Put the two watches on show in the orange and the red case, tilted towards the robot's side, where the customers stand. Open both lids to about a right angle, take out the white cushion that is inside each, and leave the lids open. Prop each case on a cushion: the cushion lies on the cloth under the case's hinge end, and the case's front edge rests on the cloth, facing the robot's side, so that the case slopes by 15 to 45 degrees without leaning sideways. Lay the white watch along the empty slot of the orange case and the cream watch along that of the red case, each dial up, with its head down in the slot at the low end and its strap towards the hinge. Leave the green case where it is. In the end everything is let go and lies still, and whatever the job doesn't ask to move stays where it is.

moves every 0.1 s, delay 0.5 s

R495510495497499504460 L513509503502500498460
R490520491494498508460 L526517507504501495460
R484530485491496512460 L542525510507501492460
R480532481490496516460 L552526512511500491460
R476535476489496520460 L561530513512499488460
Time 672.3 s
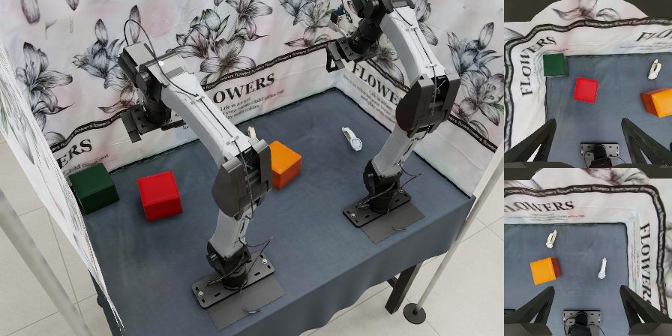C546 R562667509474588540586502551092 L444667441477589540586500550092

R473537474487496522478 L565533514512498486478
R471540472485495524500 L566536514512497484500
R470541472484495525500 L566538513511495483500
R469541471484494525500 L564539512510494483500
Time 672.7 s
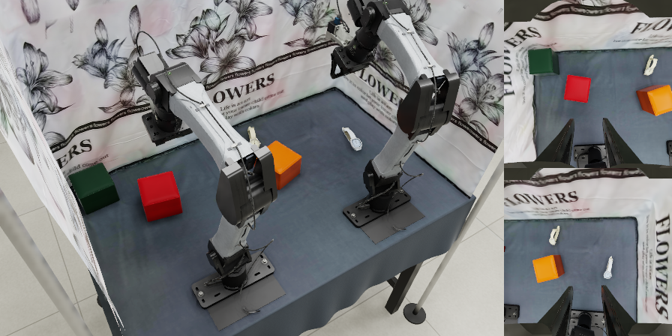C546 R560675507469589533584510553031 L453676444482589542588495548031

R469538470484494525500 L562539512509493483500
R471534471484495524500 L558539511509493484500
R473531472485495523500 L555538511508492485500
R476526476486496521500 L546535509506492486500
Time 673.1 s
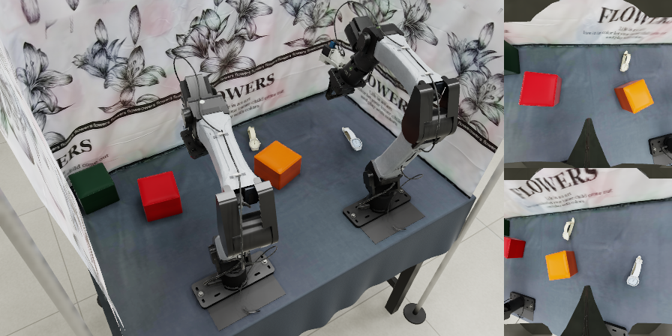C546 R552693499449584518577535554000 L478691451497583556589477539000

R480525479487496519500 L538533508505492488500
R484522483489497514500 L522533505503492492500
R488520485491497511500 L511532502501493495500
R492510490493498508500 L501520501500494498500
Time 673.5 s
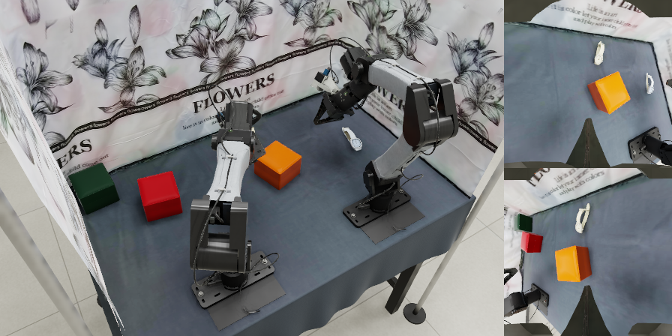C546 R544708492432574504565557551000 L502705456512575565585458533000

R494504491494498505500 L499508500500496499500
R495499494497498504500 L499499502
R496498495498499504500 L499497502
R496498495498499504500 L500498502
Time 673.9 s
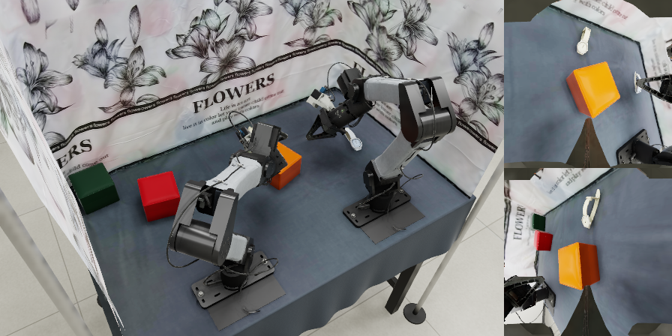C546 R540718488423564497556569547000 L513716459517570570579448533000

R496499495498499503500 L500498501
R497499496498499503500
R498499498
hold
